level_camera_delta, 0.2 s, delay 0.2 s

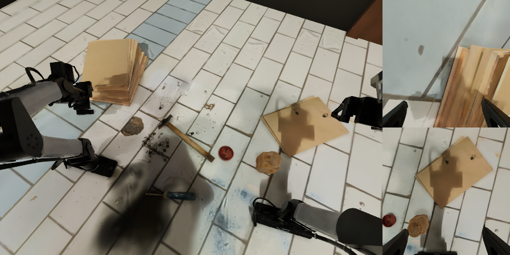R 456 415 253, 12 89 45, 96 0 -27, 92. L -440 660 482, -4 89 46, -11 -46 88, 92. Camera 721, 1 88 47, 100 -2 0

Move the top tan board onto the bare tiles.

L494480536525496505474
